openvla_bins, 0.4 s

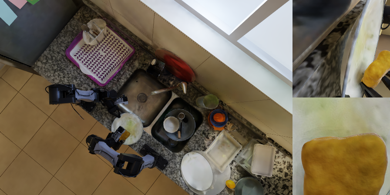R -164 269 1264, 49 -5 87, 73 57 -38, 49. L -183 123 1286, 49 78 39, 27 29 -92, 3. Camera 1473, 0 -7 -100

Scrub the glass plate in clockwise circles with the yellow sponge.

116 98 133 147 122 129 28 128 128 128 128 128 129 0
